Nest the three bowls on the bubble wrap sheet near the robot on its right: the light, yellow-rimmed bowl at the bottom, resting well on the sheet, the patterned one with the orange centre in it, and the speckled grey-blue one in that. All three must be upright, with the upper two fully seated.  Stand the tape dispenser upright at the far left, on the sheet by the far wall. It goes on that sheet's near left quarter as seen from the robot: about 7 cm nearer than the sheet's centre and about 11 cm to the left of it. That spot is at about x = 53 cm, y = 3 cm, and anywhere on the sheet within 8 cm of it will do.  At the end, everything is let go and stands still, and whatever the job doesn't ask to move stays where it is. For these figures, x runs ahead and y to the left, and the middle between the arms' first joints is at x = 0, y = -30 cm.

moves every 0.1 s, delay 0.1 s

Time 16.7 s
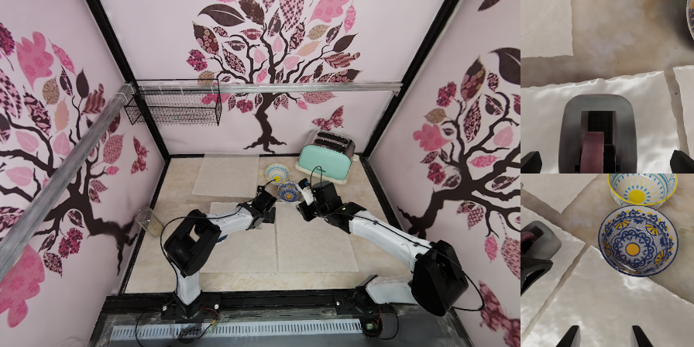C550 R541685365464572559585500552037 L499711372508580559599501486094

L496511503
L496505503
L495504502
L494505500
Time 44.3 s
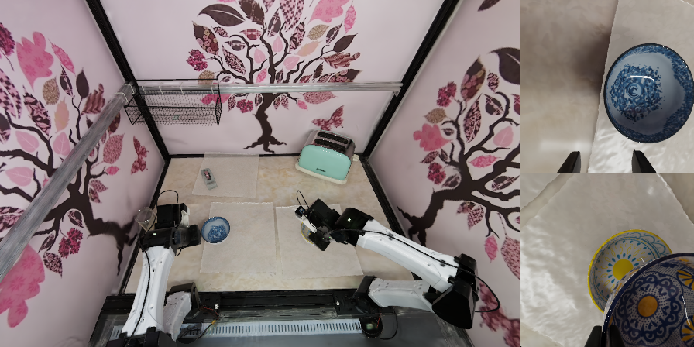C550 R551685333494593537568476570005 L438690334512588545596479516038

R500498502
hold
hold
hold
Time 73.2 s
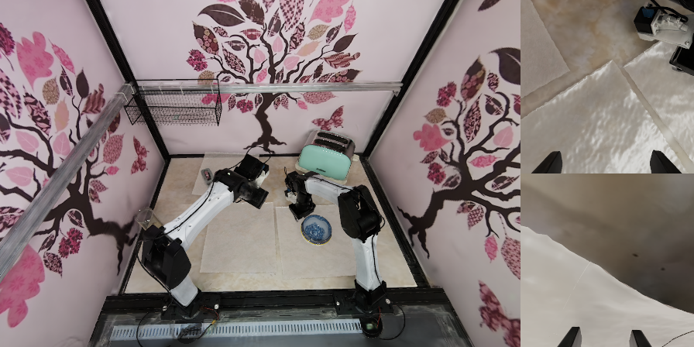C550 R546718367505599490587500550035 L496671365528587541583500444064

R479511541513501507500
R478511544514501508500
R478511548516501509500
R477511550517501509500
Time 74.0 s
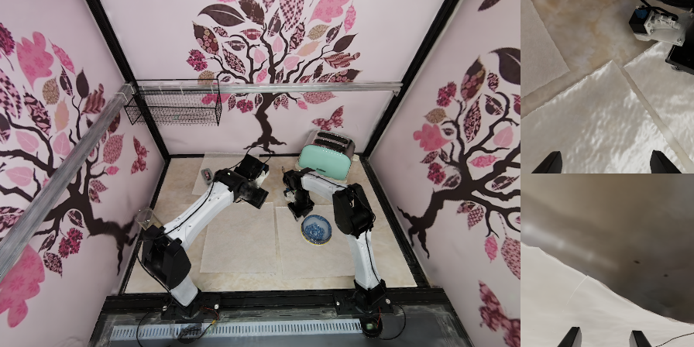C550 R546718367509598482587501549035 L496671365528587541583500444064

R476512553522500512500
R476512553522500512500
R476512553522500512500
R477512553522500512500
R477512553522500512500
R476511557523500512500
R475511560525500512500
R474511564526500512500
R472510567527500513500
R471509570528500514500
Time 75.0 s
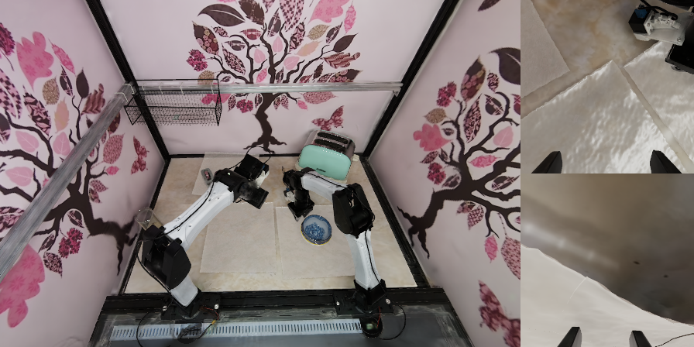C550 R546718367509598482587501549035 L496671365528587541583500444064

R470509573529501514500
R470509576530500514500
R469508577531500514500
R469507578532500514500
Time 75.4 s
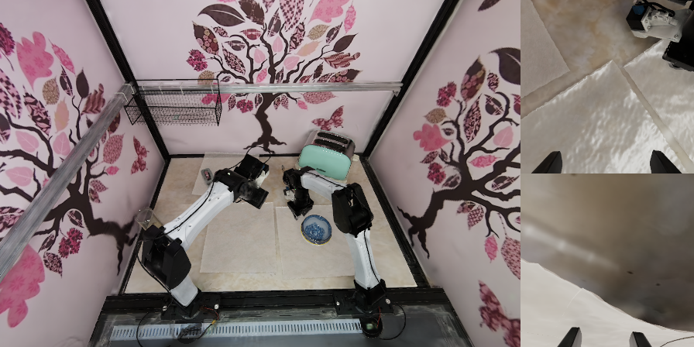C550 R545718369508598483587501549035 L496671365528587541583500444064

R469507579532500514500
R469507577532500514500
R470507574531500514500
R471507571530500513500
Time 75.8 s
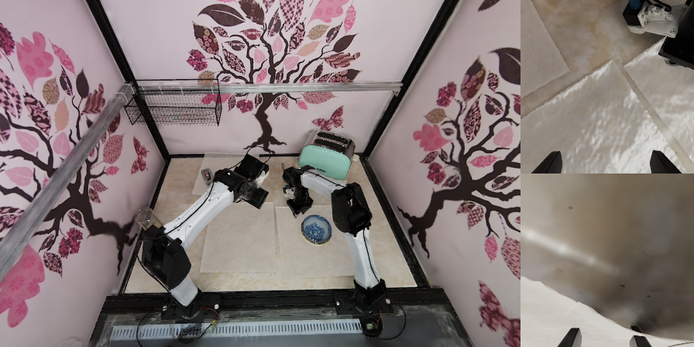C550 R545718372507599485588501548035 L496671365528587541583500444064

R471507570530500513500
R471506570530500513500
R472507569529500513500
R472506568529500513500
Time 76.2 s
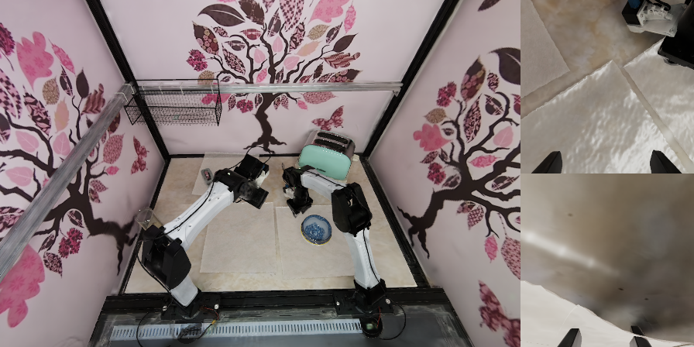C550 R544718372507599486588501548035 L496671365528587541583500444064

R472506568529500513500
R472506568529500513500
R472506568529500513500
R476505558525499511500
R479504548522499510500
R482501539519499509500
R485499531516499508500
R487496525514499507500
R490493519512499506500
R488483520512498506500
R486472521511497506500
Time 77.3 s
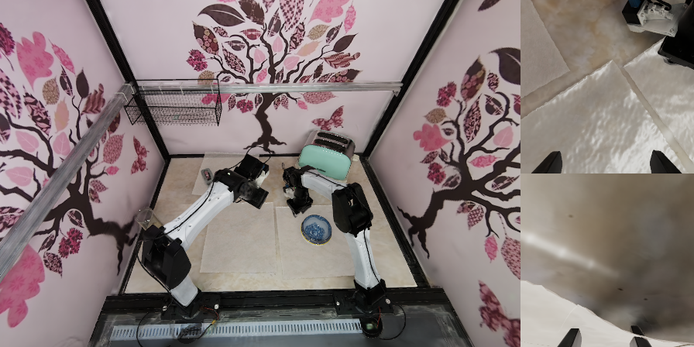C550 R544718372506599487588501548035 L496671365528587541583500444064

R484470521511488507507
R482469521511480507507
R483476514508470506512
R484480510507463506508
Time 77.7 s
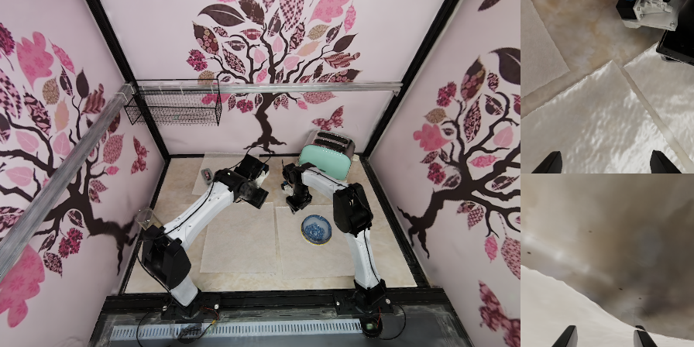C550 R543715375504599490582502557044 L496671365528587541583500444064

R482483509507458506512
R481485508506455506508
R481486508506454506512
R481486509507453507508
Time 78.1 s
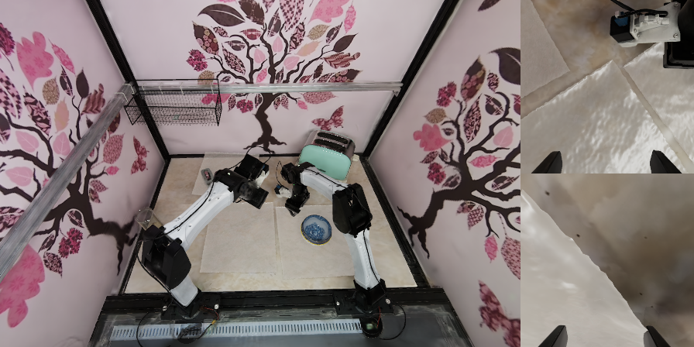C550 R541714375505599490555506583059 L496671365528587541583500444064

R482489509507455506511
R482491509506456506507
R483495509507464506507
R484498509507472506500
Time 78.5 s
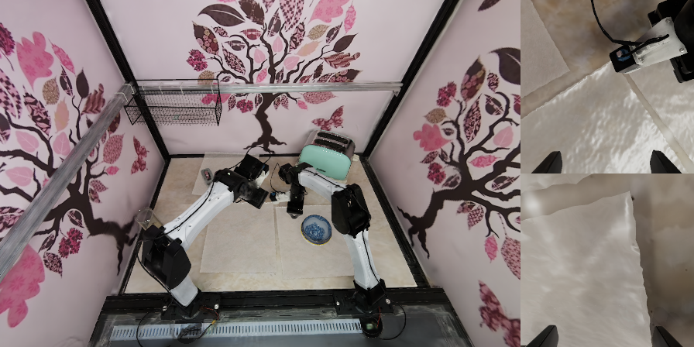C550 R539714374505599491517508598071 L496671365528587541583500444064

R486503509507482506500
R487507508507489505500
R487503510508494505500
R486498511508496505500
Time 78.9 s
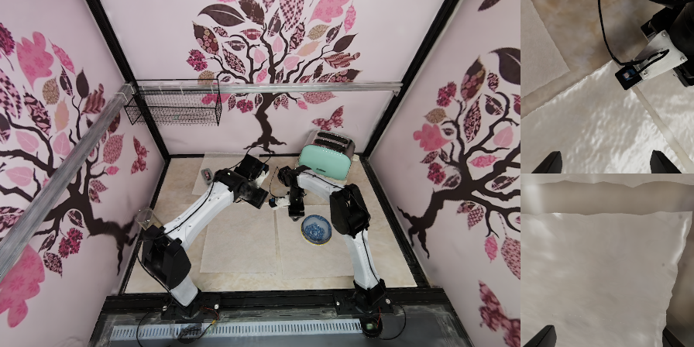C550 R539717373505599490500510600074 L496671365528587541583500444064

R485494512508497505500
R485494512508497505500
R485494512508498505500
R485494512508498505500
